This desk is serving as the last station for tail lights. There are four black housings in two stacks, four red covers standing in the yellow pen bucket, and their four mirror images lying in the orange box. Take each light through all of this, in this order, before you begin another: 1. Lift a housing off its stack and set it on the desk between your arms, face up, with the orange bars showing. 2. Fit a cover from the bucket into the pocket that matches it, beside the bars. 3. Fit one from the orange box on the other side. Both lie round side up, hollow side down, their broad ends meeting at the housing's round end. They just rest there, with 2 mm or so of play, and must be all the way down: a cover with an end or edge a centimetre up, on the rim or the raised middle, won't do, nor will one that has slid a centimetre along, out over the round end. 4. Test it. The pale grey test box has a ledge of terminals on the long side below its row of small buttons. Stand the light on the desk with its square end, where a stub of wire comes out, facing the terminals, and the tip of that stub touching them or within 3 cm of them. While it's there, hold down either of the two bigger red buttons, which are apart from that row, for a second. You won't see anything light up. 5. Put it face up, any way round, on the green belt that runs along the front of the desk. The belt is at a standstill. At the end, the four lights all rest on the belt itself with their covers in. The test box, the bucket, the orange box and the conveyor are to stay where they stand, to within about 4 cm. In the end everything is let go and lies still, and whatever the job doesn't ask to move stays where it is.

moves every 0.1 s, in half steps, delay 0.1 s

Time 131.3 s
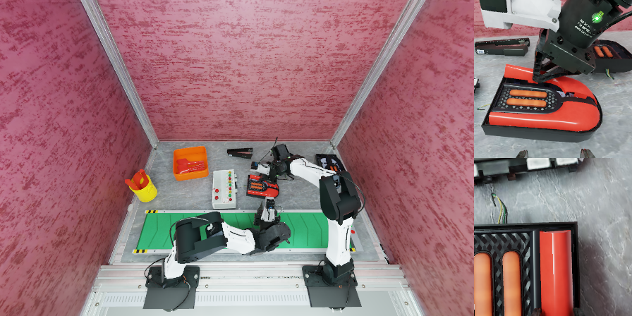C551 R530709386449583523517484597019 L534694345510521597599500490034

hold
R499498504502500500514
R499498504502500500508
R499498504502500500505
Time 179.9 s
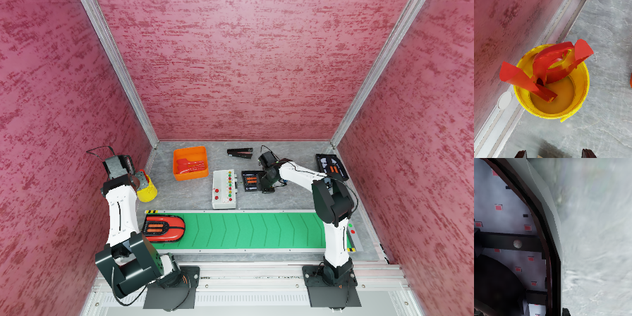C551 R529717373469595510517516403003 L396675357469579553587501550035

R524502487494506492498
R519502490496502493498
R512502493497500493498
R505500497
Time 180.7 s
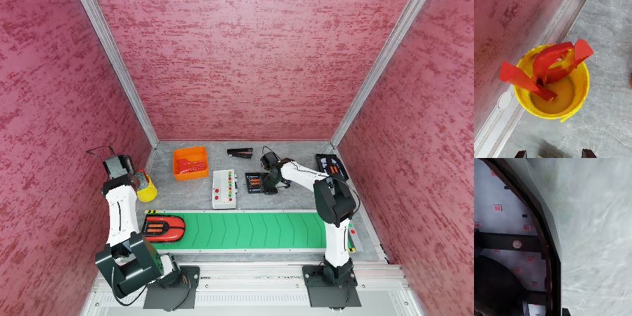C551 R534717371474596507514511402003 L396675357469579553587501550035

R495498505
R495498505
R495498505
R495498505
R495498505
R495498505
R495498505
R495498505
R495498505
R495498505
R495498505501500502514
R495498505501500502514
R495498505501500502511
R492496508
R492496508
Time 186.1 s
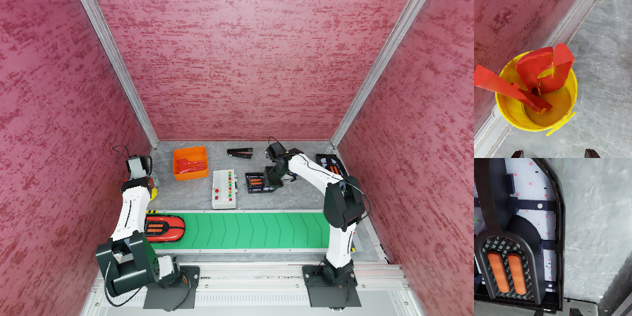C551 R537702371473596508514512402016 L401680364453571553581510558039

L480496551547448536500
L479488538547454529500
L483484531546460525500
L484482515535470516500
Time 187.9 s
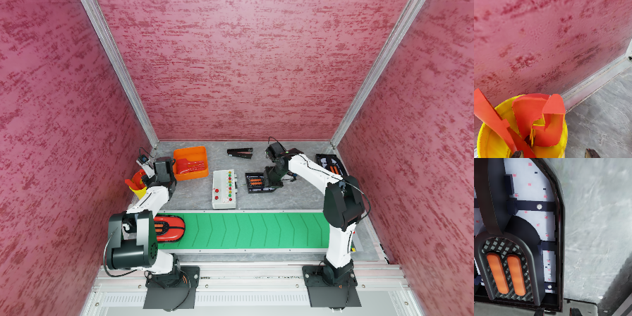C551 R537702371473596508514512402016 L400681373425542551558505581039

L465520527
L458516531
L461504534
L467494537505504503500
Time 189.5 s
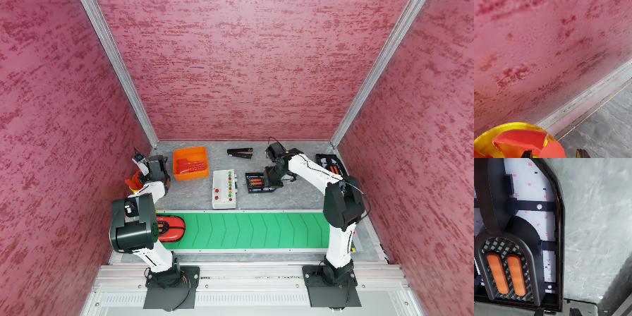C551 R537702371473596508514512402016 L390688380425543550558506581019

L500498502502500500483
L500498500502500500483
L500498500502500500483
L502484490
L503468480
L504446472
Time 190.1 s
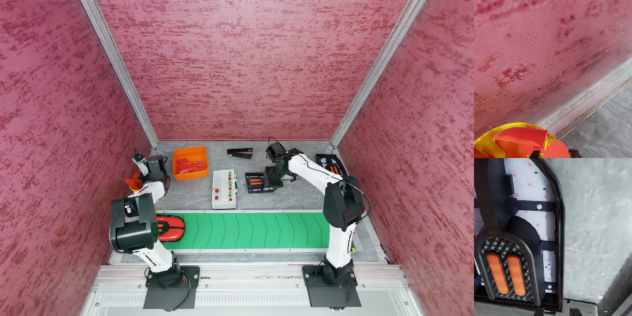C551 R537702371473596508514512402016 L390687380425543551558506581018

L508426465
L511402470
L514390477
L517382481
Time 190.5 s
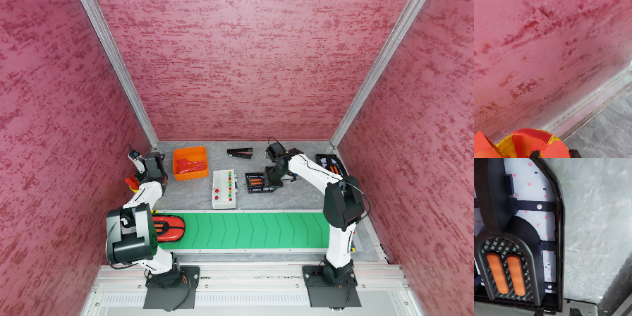C551 R537702371473596508514512402016 L391673378425541552558503581018

L518386475494498499490
L523396472490498498490
L522400468488498497490
L520418468488496497490
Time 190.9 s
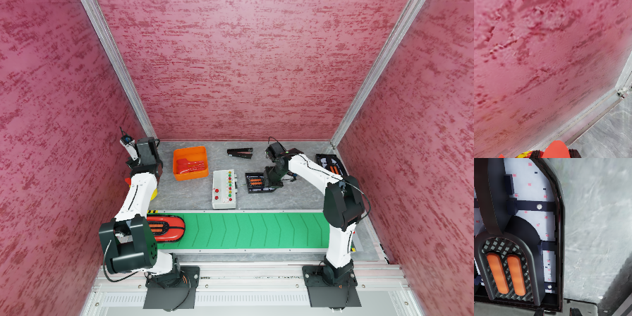C551 R537702371473596508514512402016 L392655379425540554559502580018

L516432465490496498490
L512466468490496498490
L509490471492496498490
L506502475494494499490
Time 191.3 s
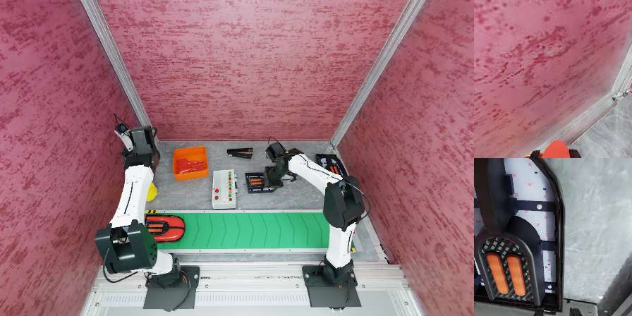C551 R537702371473596508514512402016 L394644377426541553560504580018

L505498479
L506496481
L506492483
L505490487
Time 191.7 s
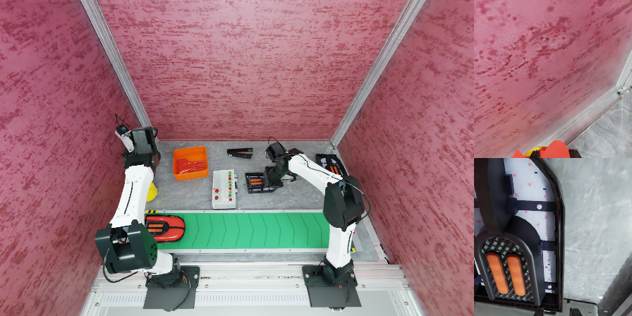C551 R537702371473596508514512402016 L395645376425543551559506581018

L501490488
L499494494
hold
hold
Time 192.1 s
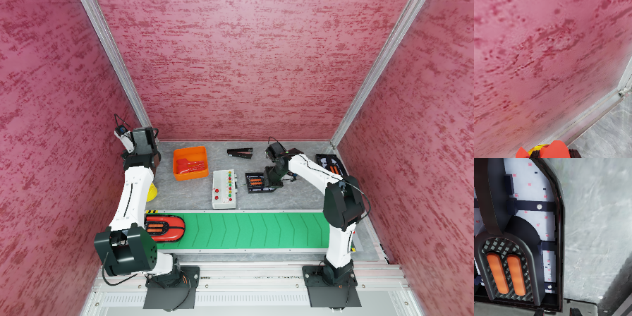C551 R537702371473596508514512402016 L395644374425542550557505582018

hold
hold
R485484494500492508516 L523498489500514498490
R467470490500486518516 L545492474503528495490
R442444486501474533509 L583496460508552494490
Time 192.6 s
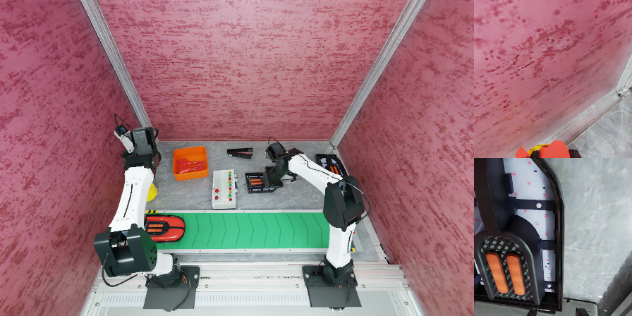C551 R536702371472596507514511402027 L396643373426542552559504581018

R424418484502466544500 L611500456510570492490
R407394484506460553500 L633514474514584495490
R400386481507456557500 L645522497515592497490
R395386473505454557500 L654532519516596502490
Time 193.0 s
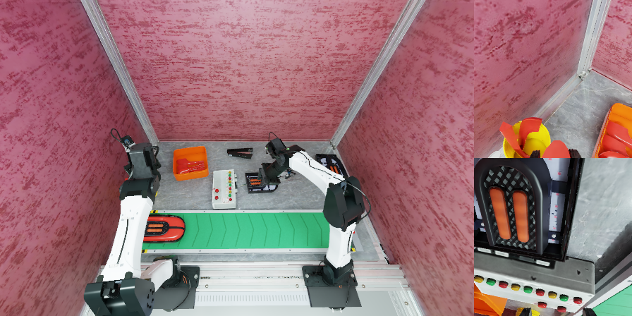C551 R527693370454589503524516404032 L411642363446540574580496560018

R394388469505452557500 L657532531519598505490
R401396469504454554500 L662528536524598510490
R405402466504456552500 L666520535532596512490
R421416467502462546500 L667512531538596513490
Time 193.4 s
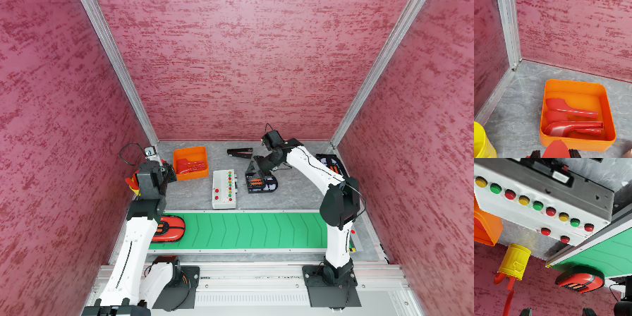C551 R512678368433574494538527411032 L433650364484534593598493520018

R435424468503468540500 L667508525544594514490
R458446476502476527500 L665504514548590515490
R475464482502484519500 L665506506550588516490
R486474489501490513500 L660510490552586514490
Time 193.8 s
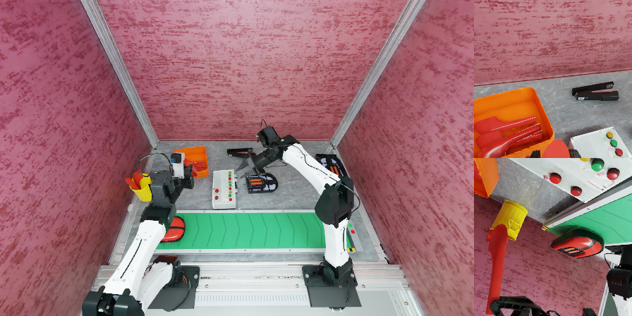C551 R503669365423562485544534417032 L459658367529520593596499470018

R490480491502492509500 L653512476556584513490
R492482492503494507500 L641512461557578511490
R491484494503494507500 L629508448557572509490
R493484496503496507500 L603496444554560506490
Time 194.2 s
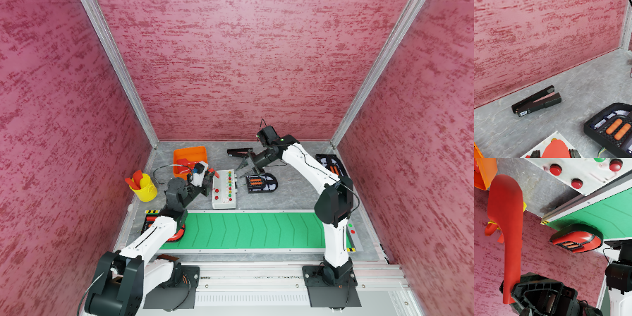C551 R502668364422561484545535418032 L481667365561509578578510438018

R493488496503496505500 L581490445551550504490
R496492499 L546482459539534501490
R498496500 L525482471529522501490
L513484478520512501490
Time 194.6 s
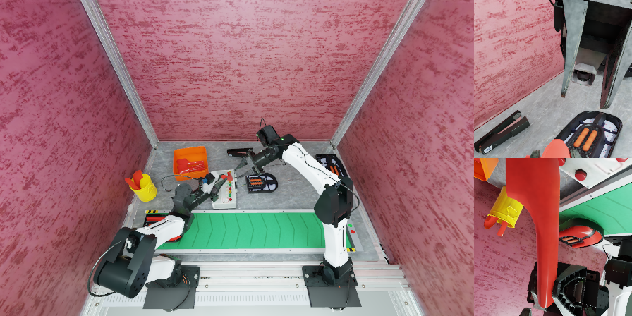C551 R501667364421559483545537419032 L489667360574498567566520428018

L508494483514510503490
R502504500 L508506485507508504490
L505510487505508503490
L504510491503506503490
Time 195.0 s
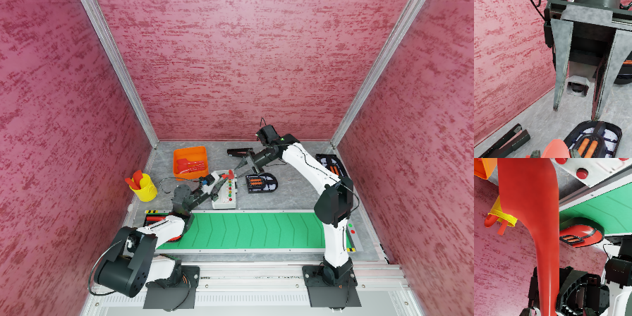C551 R501666364421559483545537419032 L490665359576494565564524427018

L501508494
L500506498
hold
hold
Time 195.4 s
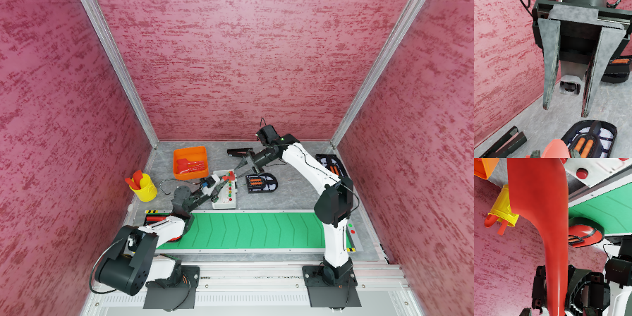C551 R501666364421559483545537419032 L491666358578494562562526426018

hold
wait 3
R489520504499498498500
R480534506499496496500
R478536507
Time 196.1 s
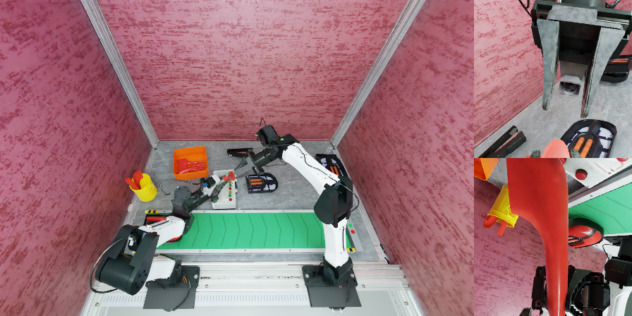C551 R501668364421559482546536419032 L491666358578494562562526426018

R474528504
R474510504506498501500
R476504507508500502500
R478510507506500499500
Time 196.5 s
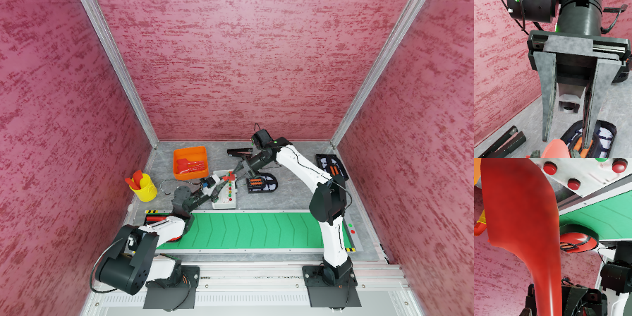C551 R498673363423560479549534419032 L491666358578494562562526426018

R484512509
R484514509
R484510507
R482510506
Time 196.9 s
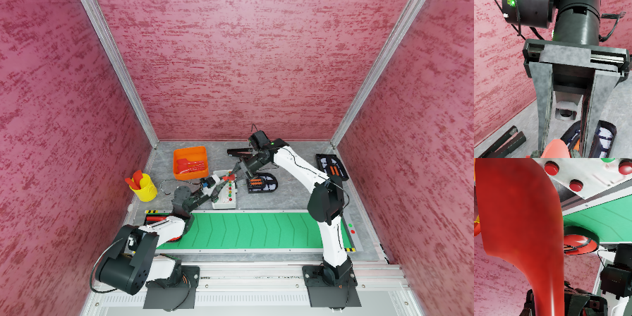C551 R495675363423560478549535420032 L491666358578494562562526426018

R483512504
R486510505502504499495
R492508508502504499495
R496504509
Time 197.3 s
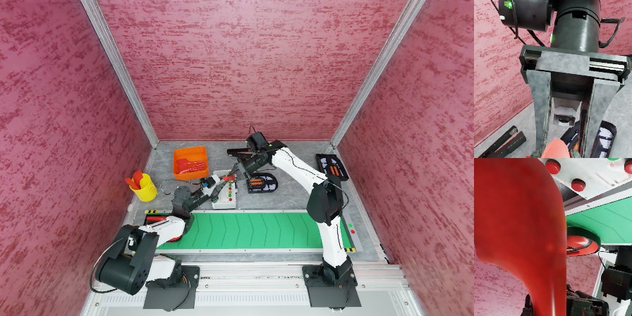C551 R493676363423560479549535420028 L491666358578494562562526426018

R496504509
R496504507
R496504507
R496504507
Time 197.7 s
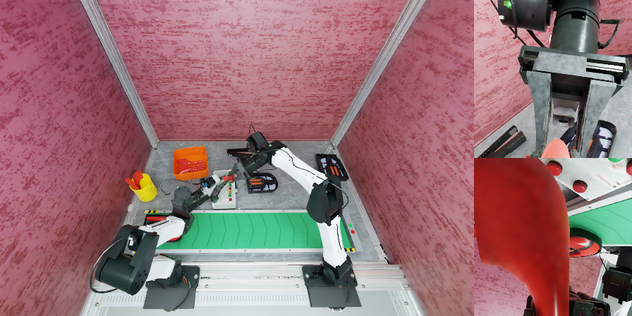C551 R493676363423560480549535420028 L491666358578494562562526426018

R499502504
R500502502500500500481
R500500500500500500481
R500498500500500502490
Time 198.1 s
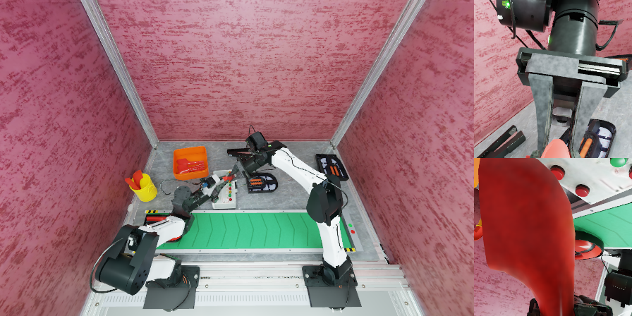C551 R493677364423561480548535420019 L491666358578494562562526426018

R500498500500500500490
R500498500500500500490
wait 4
L500498500500500500516
L500498500500500500516
L500498500500500500514
hold
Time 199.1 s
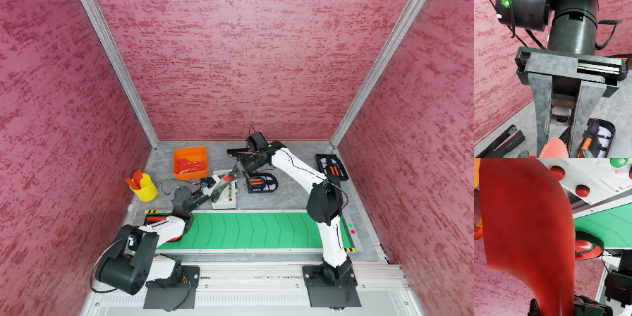C551 R493677364423561480548535420019 L491666358578494562561526425033

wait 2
L481498485
L461500472
L448500459
L451502454
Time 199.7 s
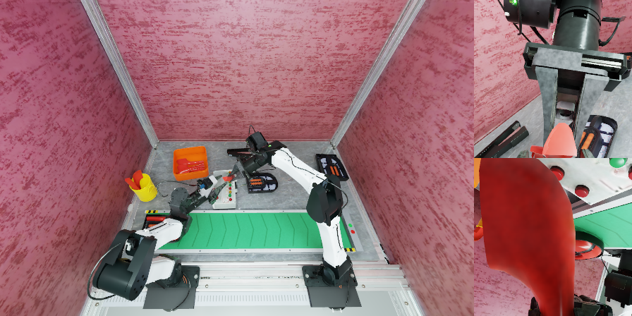C551 R493677364423561480548535420019 L485666355576494565564526428033

R510504509498506491490 L479512448490500498500
R523512518496514481490 L503524443481498495500
R541526526492524463490 L519548435465492492500
R559540530489532450490 L519572437453484491500
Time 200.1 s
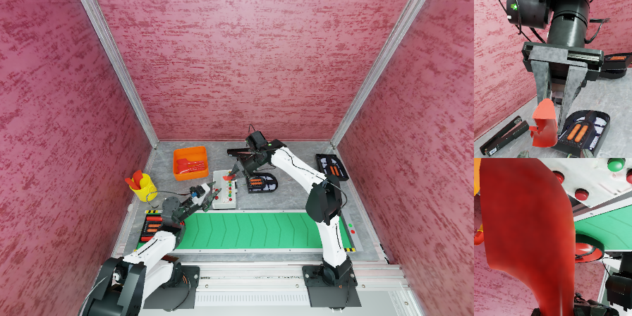C551 R494677365425564482548533419019 L483666347576493564564525427033

R581560529488540436490 L520598449438476494500
R602576528487546425490 L518612465429470498500
R625592527486550419490 L527606490429464506500
R639600528489552415490 L531600507431458513500
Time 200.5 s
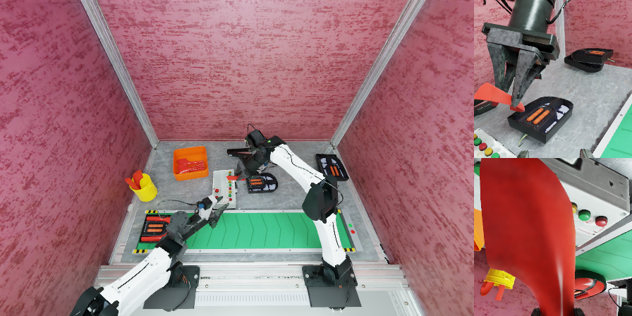C551 R504685369447584491539515409019 L492677334574509566566502425033

R644602523493548416490 L553570529449452517500
R641600519494544419490 L571528547466448513500
R621592510495534435490 L587508557486446509500
R601584505495526450490 L591498558500444502500
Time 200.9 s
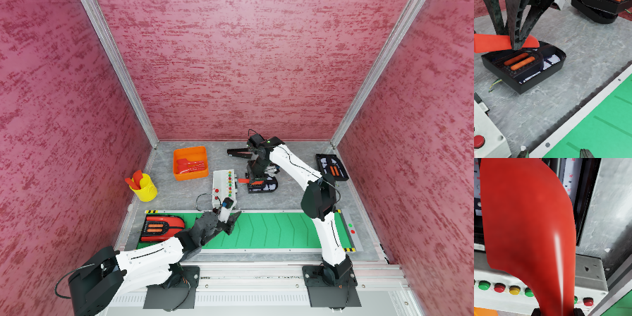C551 R521698373478598498523503403019 L507691336560539570577495437033

R578568502498516467490 L589498552511448496500
R556554507501510480490 L588498545518450492500
R537532509503506488490 L569498537519456490500
R525514508504506493490 L557496530519462488500
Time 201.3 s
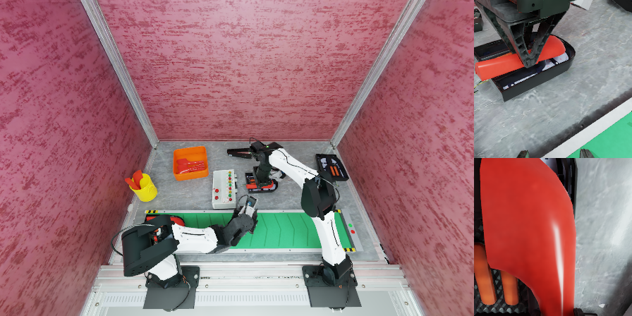C551 R529707372490599496519497402019 L521697340545540580587502450033

R521504507503504495490 L528482523516472485500
R520504503501504494490 L510478517511480486500
R521504499499504494490 L501474513509486488500
R521504499499504494490 L504478509507490489500
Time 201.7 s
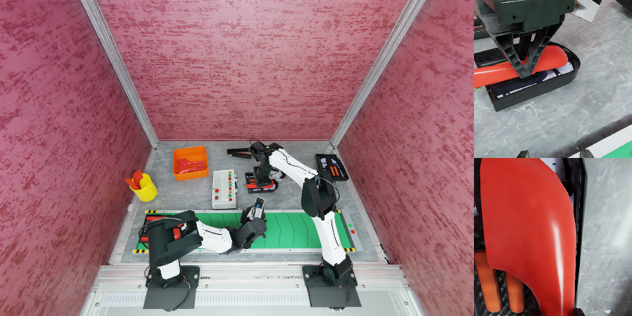C551 R529708373490599497518499402019 L526698342536535586592503460033

R519502498499504496490 L507482506504494491500
R513498499 L507486504504496493500
R506494499 L507490504501498494500
R500492500 L503496503
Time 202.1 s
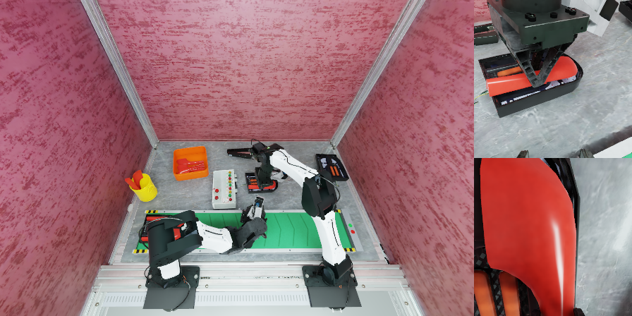C551 R532709373492600496516497401019 L527695343535532588593500463033

R500490500
R500490500
R498492500
R498492500
R498492500
R500492500
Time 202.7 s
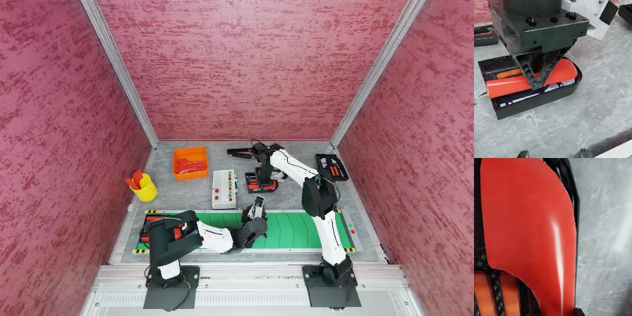C551 R532709373492600496516498401019 L527695343535531588593500463033

R499494498
hold
hold
hold
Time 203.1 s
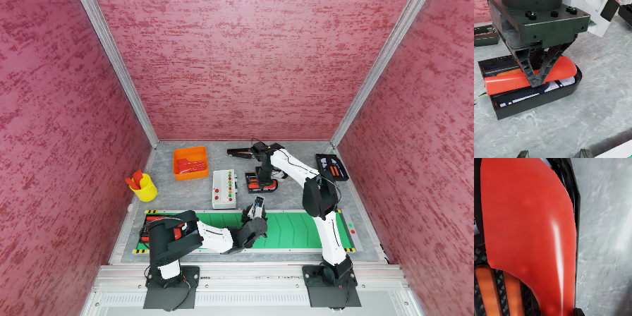C551 R532708373492600497516499401019 L527695343535531588593500463033

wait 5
R504508501499500498490
R507512504497500495490
R507512504
R509516506
R508518508497498495490
R508518510
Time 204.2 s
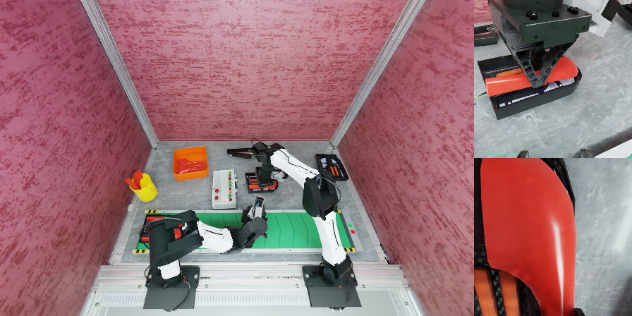C551 R532708373492600496516498401019 L527695343535531588593500463033

R508518510
R506518510
R504520509
R504520509
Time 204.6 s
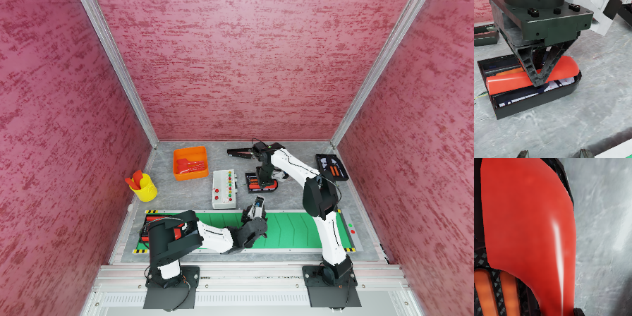C551 R532708373492600496516497401019 L527695343535532588593500463033

R504520509
R504520509
R503516505
R501508502
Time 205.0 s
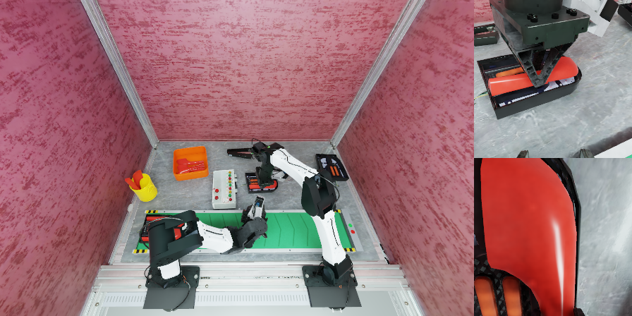C551 R533710374494600495517496401019 L527695343535532588593500463033

hold
hold
hold
hold
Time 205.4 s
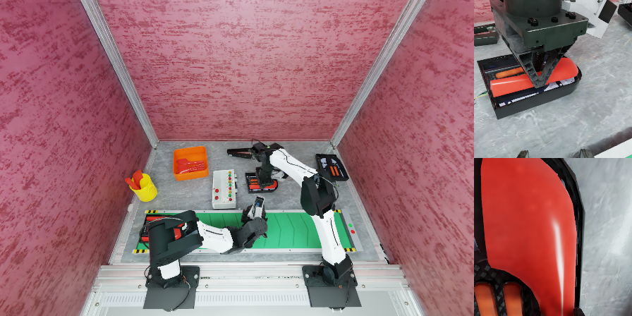C551 R533710374494600495517496401019 L527695343535532588593500463033

hold
R502504499 L478494515499496504500
R504506499 L456490531496494507500
R504510499 L422484554491490514500
R506514499 L396476566488486518500
R506512499 L379482568482486523500
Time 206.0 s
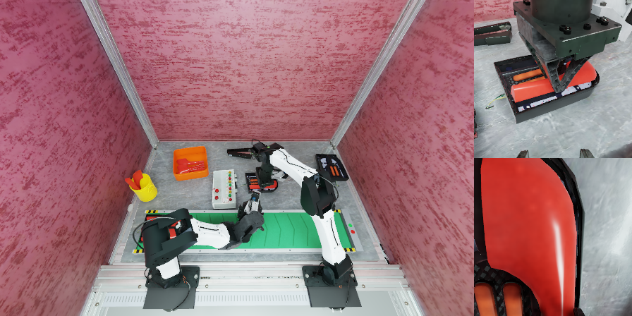C551 R533710374494600495517496402019 L520693349530535589595501468033

R504510501 L375496561476488525500
R501506502502500500514 L374506557471490528500
R501506502502500500508 L378502556467492525500
R504488501502500500505 L384490555467492519500
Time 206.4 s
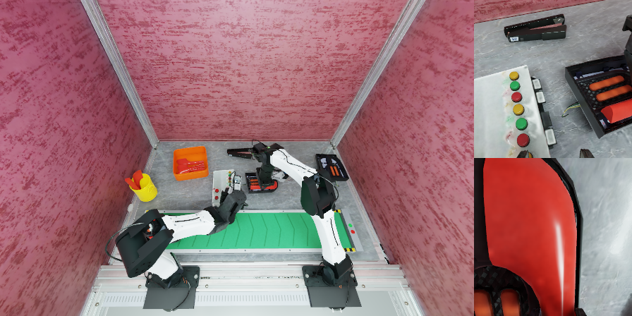C551 R534711374495600495517496402025 L499690362515546587598507480033

R508468502 L386486556466492515500
R510452502 L389484554465492510500
R510436502 L389484552463492508500
R516438493505490505508 L391486553464494504500
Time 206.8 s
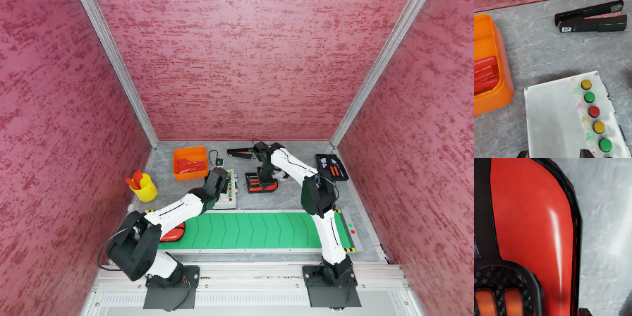C551 R534709375495600495517496401027 L478686375503559581599509490033

R521448482508480508508 L393494553463494502500
R532450468515466514505 L394506551461496499500
R532444468524456520500 L396506552462496495500
R534440471537444527500 L398506548467496492500
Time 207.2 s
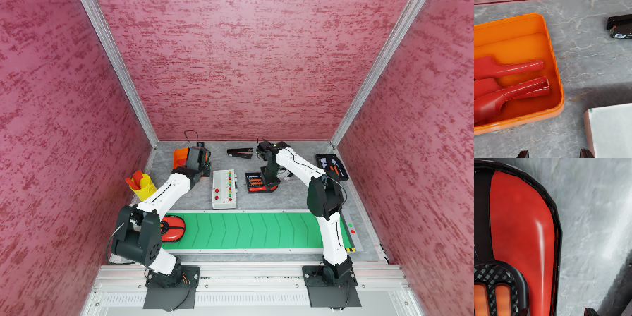C551 R540705371494600495526497403034 L458681388496570571600507499033

R532444477546434533500 L401506547472496489500
R535454475554428533500 L418512534476500490500
R533458481560424533500 L436514526479502491500
R526464486567424528500 L471514508485506492500
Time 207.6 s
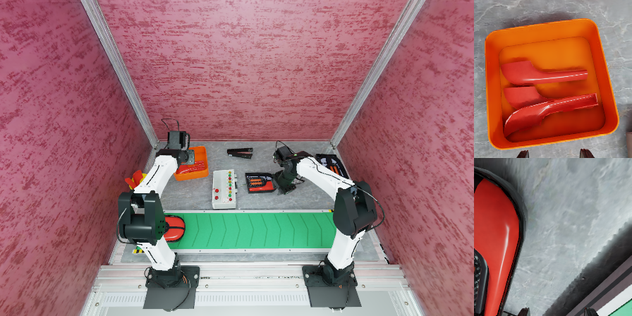C551 R552701360482598508554517418034 L438680399494578562600502506033

R521464490572424525500 L494512499491506496500
R515464495577424522500 L508508494495506497500
R515460499580426519500 L507504497496506499500
R509456504585428514500 L504502499
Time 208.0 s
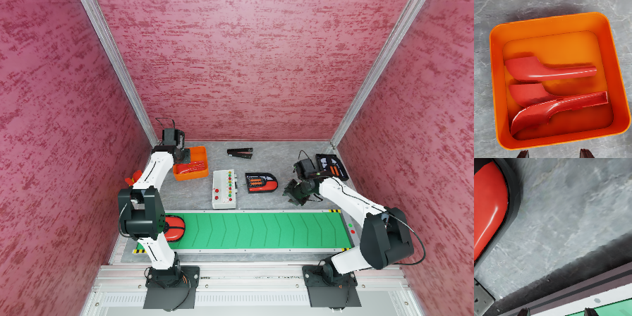C551 R559701354470592524572538442034 L437681398496581559600501505033

R505454505588430508500
R500448508590432502500
R500444510591434499500
R499438512594438495500
